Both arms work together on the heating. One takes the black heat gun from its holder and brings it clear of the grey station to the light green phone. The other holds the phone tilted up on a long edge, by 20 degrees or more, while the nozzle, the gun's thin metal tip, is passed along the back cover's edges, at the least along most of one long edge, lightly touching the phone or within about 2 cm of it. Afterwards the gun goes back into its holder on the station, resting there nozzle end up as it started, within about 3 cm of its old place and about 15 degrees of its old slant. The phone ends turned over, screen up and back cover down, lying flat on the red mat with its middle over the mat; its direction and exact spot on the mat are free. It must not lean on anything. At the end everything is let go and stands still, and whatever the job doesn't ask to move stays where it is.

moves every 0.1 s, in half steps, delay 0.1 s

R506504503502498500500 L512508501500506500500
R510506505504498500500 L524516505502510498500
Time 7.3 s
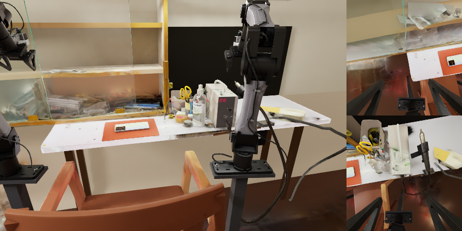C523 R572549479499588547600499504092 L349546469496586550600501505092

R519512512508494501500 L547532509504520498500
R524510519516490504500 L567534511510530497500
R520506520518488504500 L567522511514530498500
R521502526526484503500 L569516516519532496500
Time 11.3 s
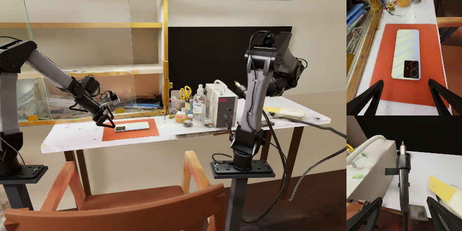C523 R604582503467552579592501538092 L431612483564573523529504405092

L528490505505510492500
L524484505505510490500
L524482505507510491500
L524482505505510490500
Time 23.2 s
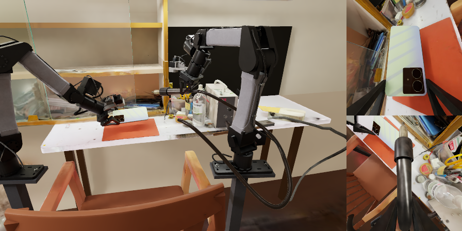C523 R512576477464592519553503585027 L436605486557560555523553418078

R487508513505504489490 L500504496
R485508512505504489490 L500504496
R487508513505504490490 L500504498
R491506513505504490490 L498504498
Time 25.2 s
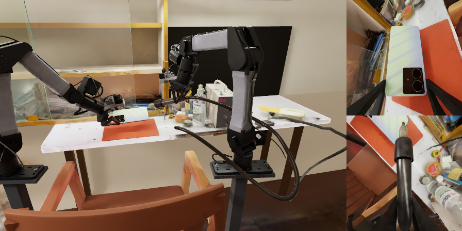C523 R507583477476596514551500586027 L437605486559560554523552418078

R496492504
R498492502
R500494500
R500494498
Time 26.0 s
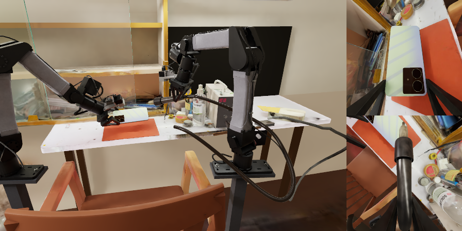C523 R506582478474595516551499586027 L436605486558561554522552417078

R502506498
R502506498
R500506498
R500504498
R498512498496500498490 L500512500498500502490
R496518498494500495490 L500524500496500504490
R494530499491498493490 L500536500493500505490
R492538501489498493490 L498544498491500507490
R490542501487498491490 L498540498493500507490
R490544501487498491490 L498530500495500506490
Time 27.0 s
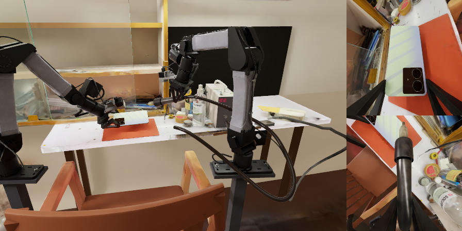C523 R506584478476596514551500586027 L436610486557564552521550416078

R490540501489498493490 L500524500
R490534503491498493490 L498522502496498504490
R490532503491498493490 L498522502
R488534503491498493490 L500520502
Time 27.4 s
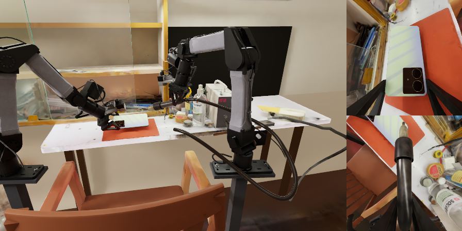C523 R505587478478597511550501587027 L436612486556565551521549415078

R487534505491498493490 L498520500498500504490
R489526505492498495490 L498516500
R491520505494500495490 L498512502
R491514505 L500510502
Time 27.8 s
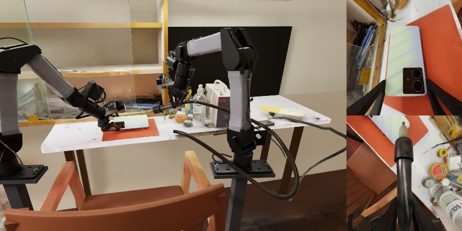C523 R505590478480597509550502587027 L436613486556566550520548415078

R492512503 L498510502
R492512503 L498512500
R494514503 L498512500
R493510505 L498508500
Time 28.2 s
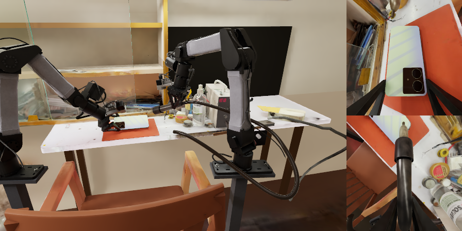C523 R504591478480598508549503587027 L436614486555567550520548414078

R496504504
R498496504
hold
hold
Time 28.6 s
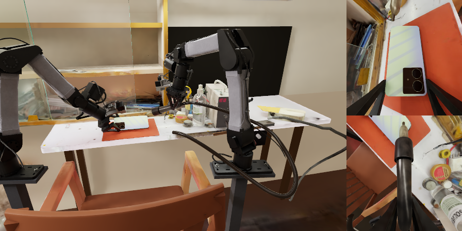C523 R503591479480598508549503587027 L436614486555567550520548414078

R504502496
R504502496
R504502496
R504502496
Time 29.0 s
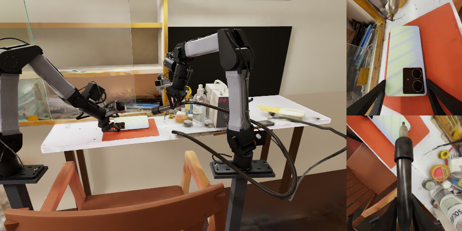C523 R503591479480598508549503587027 L436614486555567550520548414078

R504502496
R504502496
R504506498
R504508500
R502510504496500498490
R502514504
R493512505
R485504504498496500490
R474498503502494500490
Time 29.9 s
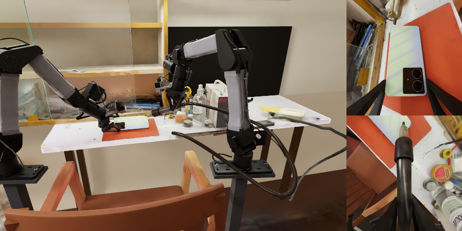C523 R503593479481598506550504587027 L436614486555566550520548414078

R464498500502490502490
R460500496502490502490
R462500498500490502490
R462500500500490502490
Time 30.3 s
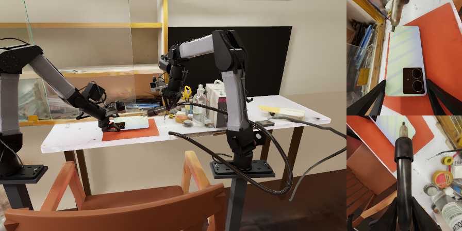C523 R497593479481598506545503589027 L436614486555566550520548414078

R462500500502490502490
R460502498502490502490
R460502496500490502490
R460502498500490502490
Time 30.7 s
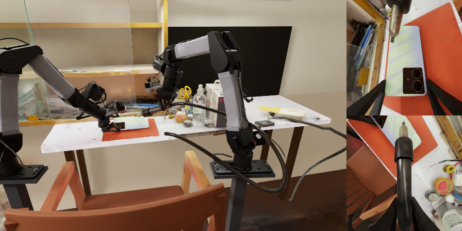C523 R491593479479598506541503591027 L436614486555566550520548414078

R462500498502492502490
R462502496502492502490
R460502496502490502490
R460502498500492502490
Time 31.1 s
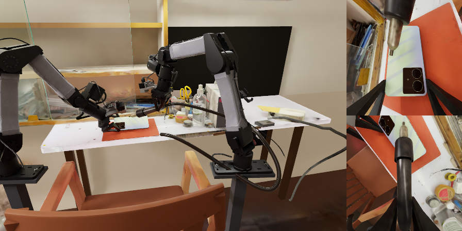C523 R485593479478597506537502593027 L436614486555566550520548414078

R462504498500492502490
R474502497
R478502496500494502490
R480502496
